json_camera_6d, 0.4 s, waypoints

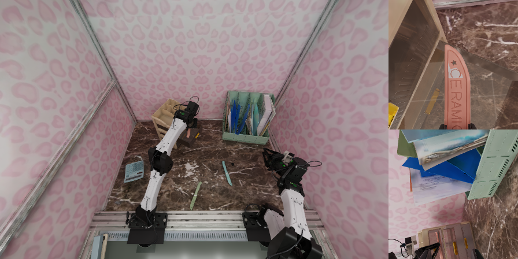R 398 126 770, -26 -56 79, 8 80 59, 33. L -31 -33 934, 2 11 99, 100 9 -3, 18. Camera 898, -2 -63 -77
{"right": {"position": [0.398, 0.126, 0.770], "rotation": [0.963, -0.215, 0.161, 0.080, 0.803, 0.591], "gripper": 0.033}, "left": {"position": [-0.031, -0.033, 0.934], "rotation": [0.097, -0.989, 0.112, 0.995, 0.095, -0.030], "gripper": 0.018}}

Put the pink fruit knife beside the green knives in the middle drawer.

{"right": {"position": [0.399, 0.126, 0.770], "rotation": [0.963, -0.215, 0.161, 0.080, 0.803, 0.591], "gripper": 0.034}, "left": {"position": [-0.030, -0.033, 0.935], "rotation": [0.012, -1.000, 0.026, 0.999, 0.013, 0.034], "gripper": 0.000}}
